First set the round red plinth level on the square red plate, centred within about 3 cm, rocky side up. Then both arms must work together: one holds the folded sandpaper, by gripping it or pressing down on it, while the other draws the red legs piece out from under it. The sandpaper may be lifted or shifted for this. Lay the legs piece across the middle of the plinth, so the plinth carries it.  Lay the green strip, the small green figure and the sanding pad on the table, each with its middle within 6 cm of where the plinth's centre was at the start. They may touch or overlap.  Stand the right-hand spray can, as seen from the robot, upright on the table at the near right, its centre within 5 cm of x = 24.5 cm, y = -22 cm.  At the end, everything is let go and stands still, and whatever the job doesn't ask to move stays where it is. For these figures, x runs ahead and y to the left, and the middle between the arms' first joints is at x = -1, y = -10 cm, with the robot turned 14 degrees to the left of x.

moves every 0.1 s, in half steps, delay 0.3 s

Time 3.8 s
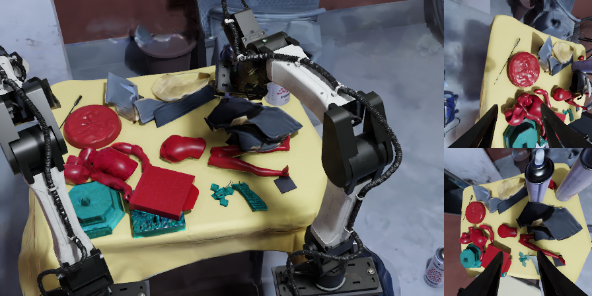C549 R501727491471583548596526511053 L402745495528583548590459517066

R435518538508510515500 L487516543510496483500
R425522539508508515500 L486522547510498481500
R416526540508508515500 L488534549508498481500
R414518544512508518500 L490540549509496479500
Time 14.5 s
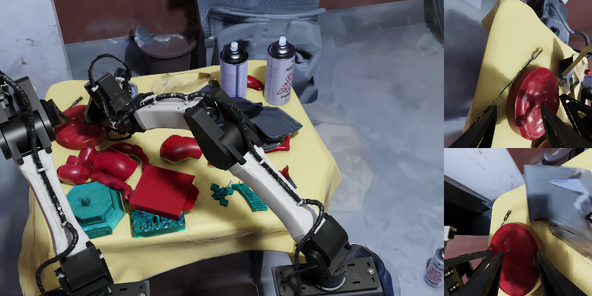C549 R423770514453563562584554508052 L400775510539575553581445519066

R479514493497494506500
R479514493499494508500
R479514493499494508500
R479514493499494508500
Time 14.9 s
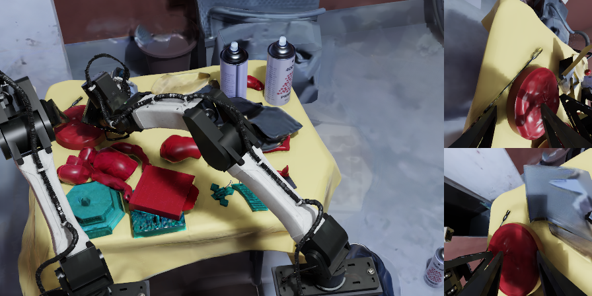C549 R423770514456564562585552507052 L400775510539575553581445519066

R479514493499494508500
R479514493499494508500
R479514493499494508500
R479514493499494508500
R479514493499494508500
R479514493499494508500
R479514493499494508500
R479514493499494508500
R487508492499494508500
R495504493499494508500
R503502492499494508500
R509500493499494508500
R513498494497494506500
R519498494496494503500
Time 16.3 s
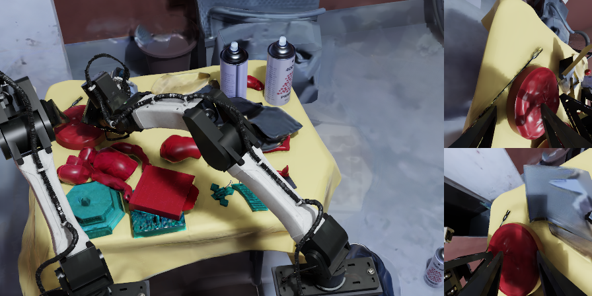C549 R423770514455563563584553507052 L400775510539575553581445519066

R517498496496494503500
R516496500498494504500
R510466517505498511500
R512468518505498511500
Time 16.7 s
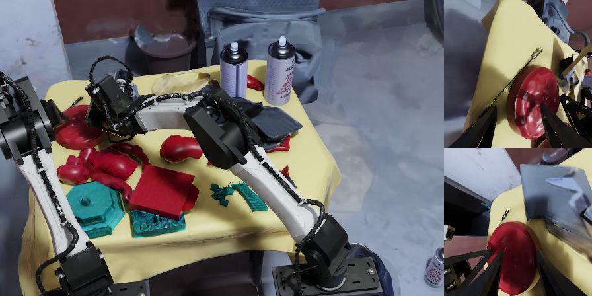C549 R425772512455565561585553507052 L400775510539575553581445519066

R510468515505496511500
R508468515503496508500
R506468515503496508500
R506468515503498508500
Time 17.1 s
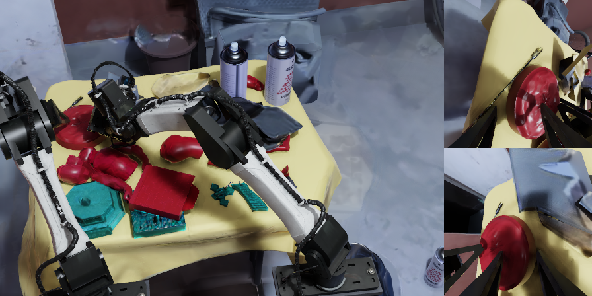C549 R426774511455566560585552507051 L400775510539575553581445519066

R506468515503498508500
R506468515503498508500
R506468515503498508500
R504470515505498507500
R504470515505498507500
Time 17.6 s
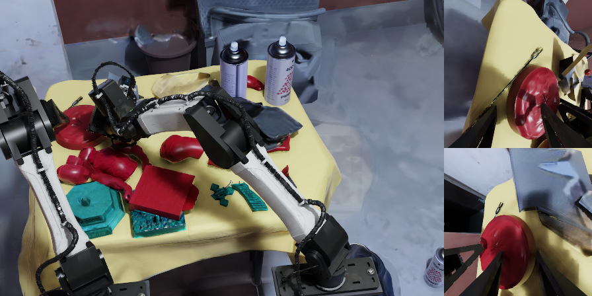C549 R426774511454566559585553507051 L400775510539575553581445519066

R504470517505500507500
R504470517507500505500
R502470516507502505500
R500470516507502505500
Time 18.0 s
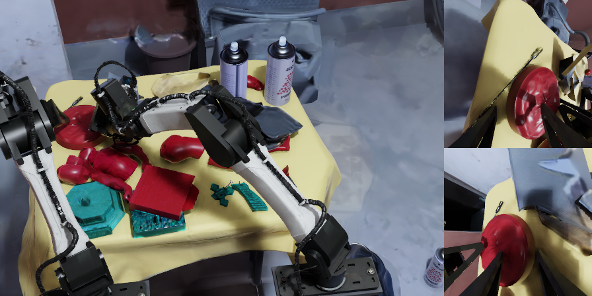C549 R426774510452566558584554508051 L400775510539575553581445519066

R500472516508502503500
R498474514508502503500
R498474514508502503500
R498476514508502503500
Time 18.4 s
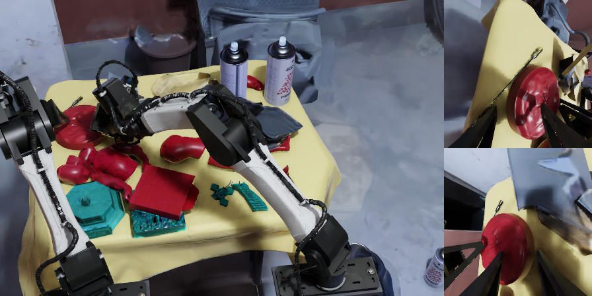C549 R427774510452566557584554508051 L400775510539575553581445519066

R498476512505502505500
R497476512505502505500
R495478507505502505500
R491476505505502505500
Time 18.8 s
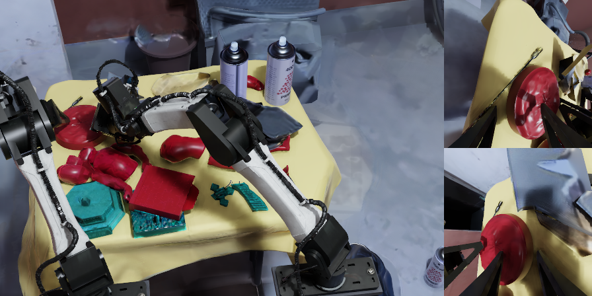C549 R427774511452567557584554508051 L400775510539575553581445519066

R490478503505502505500
R490478503505500505500
R490478503505500505500
R488478500505500505500
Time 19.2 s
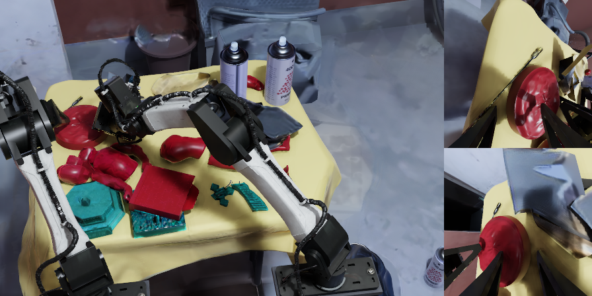C549 R428774512453567558584553507051 L400775510539575553581445519066

R488480500505500505500
R490480503503500506500
R491480505503500506500
R491482505503500506500
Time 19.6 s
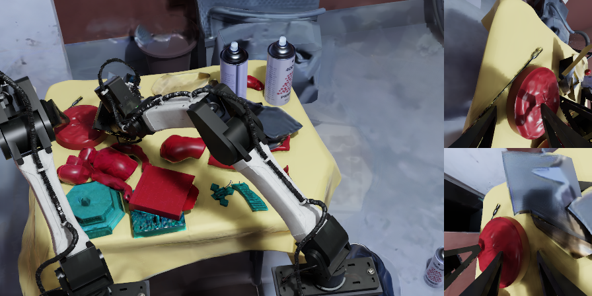C549 R429774512454567558585553507051 L400775510539575553581445519066

R492486503
R492490503
R494494501
R496496501
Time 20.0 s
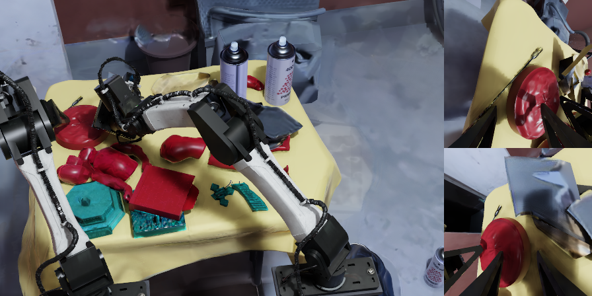C549 R428773512453566559584554507051 L400775510539575553581445519066

R498498500
R498498500
hold
hold
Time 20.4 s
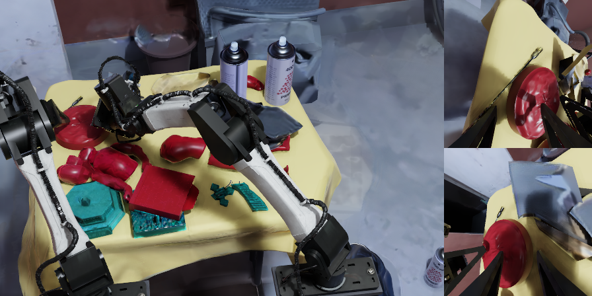C549 R428772513452564560583554508051 L400775510539575553581445519066

hold
R494498499
R488496498
R484496500
R482502498
R485520494497498496500
R491538491493500491500
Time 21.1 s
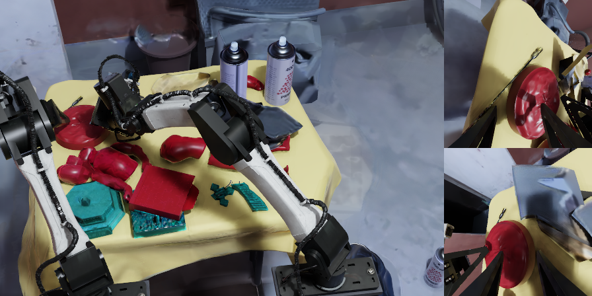C549 R426769514451562561582556509051 L400775510539575553581445519066

R498552488491500489500
R506564487490500487500
R510574487488500484500
R512576487488500484500
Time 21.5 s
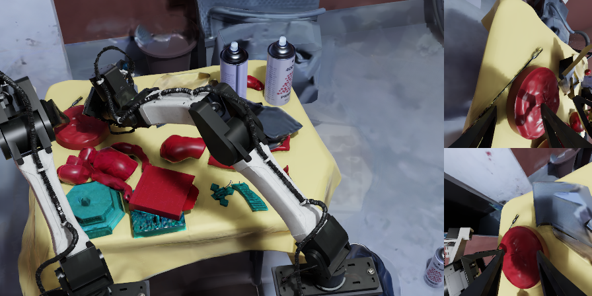C549 R422762515447557563579560512051 L400775510539575553581445519066

R512576487488500484500
R509570489490500485500
R509558491491500489500
R505532493495500493500
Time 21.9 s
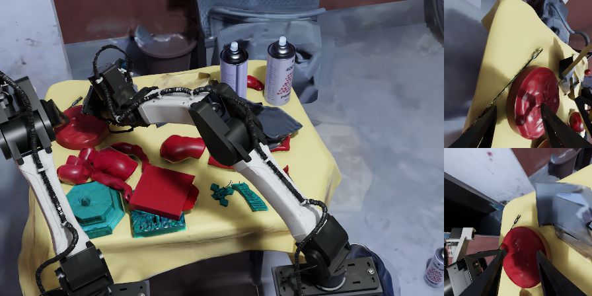C549 R423764514448559562580559511051 L400775510539575553581445519066

R500504498
R500504498
R500504498
hold
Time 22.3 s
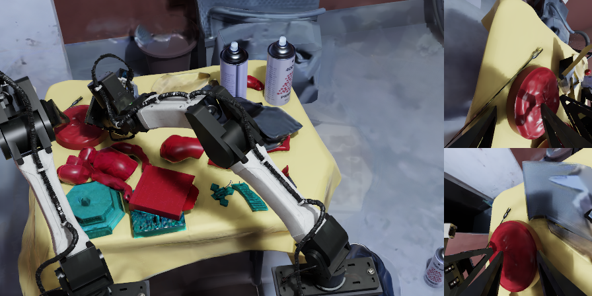C549 R424770513451564560583555509051 L400775510539575553581445519066

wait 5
R506506501495496495500
R512510502489492493500
R516516500487492492500
R516520500487490492500
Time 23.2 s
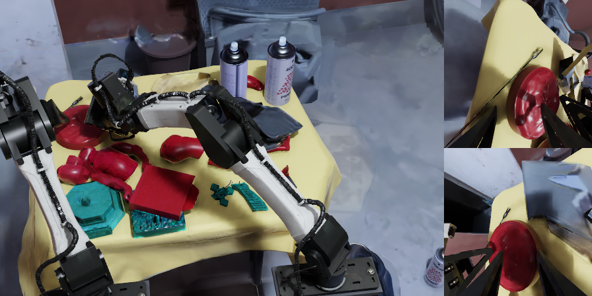C549 R424770513452564560583555509051 L400775510539575553581445519065

R510522499489492495500
R504520501493492495500
R496510501496494498500
R488500500498494500500
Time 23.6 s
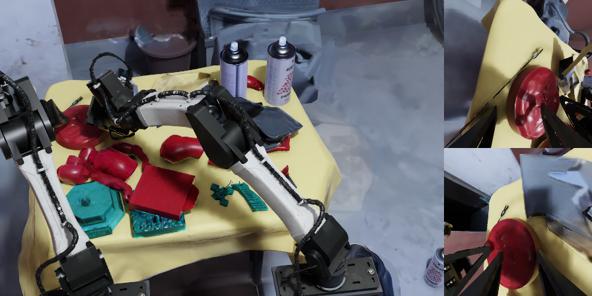C549 R425772512453569556585552507051 L400775510539575553581445519065

R488500500498494502500
R490502503498494502500
R490502501498494502500
R490502499
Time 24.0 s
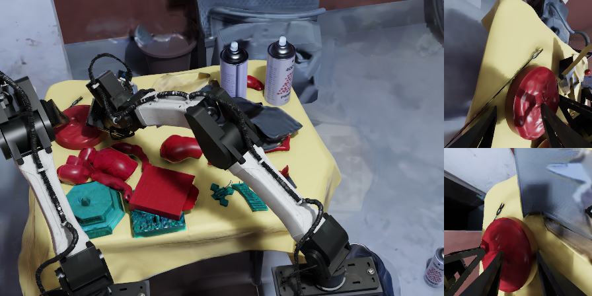C549 R424774513454570555586551507052 L400775510539575553581445519065

R494502497
R494502497
R495502495
R495502495
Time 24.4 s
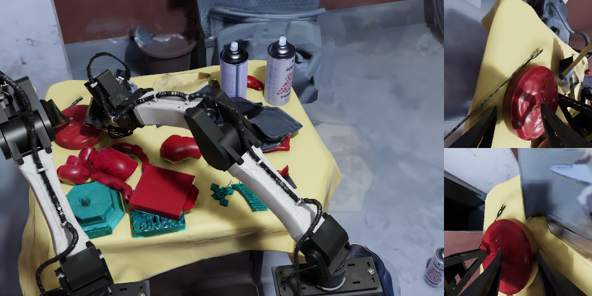C549 R423774514454570555586551507052 L400775510539575553581445519065

R495502495
R494502497
R494502497
R496502498
hold
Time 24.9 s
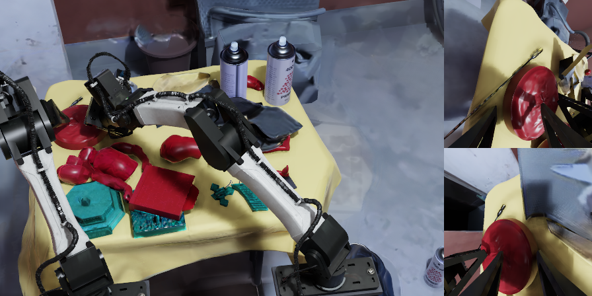C549 R423773513454570554585551507052 L400775510539575553581445519065

hold
hold
hold
L502500500
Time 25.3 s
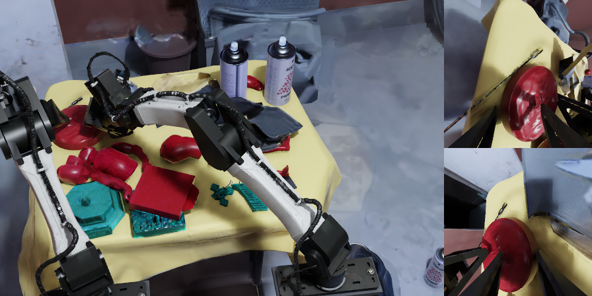C549 R423774513452570553585552508052 L400775510539575553581445519065

R500500500 L504502501
R498500500 L508500501501502496500
R496498499 L512500502
R496498499 L516494502502502486500
R496498498500500502500 L518488502505502478500
R498496498 L518480502506502467500
R498496498 L518474502509502459500
R498496498 L526468503510504451500
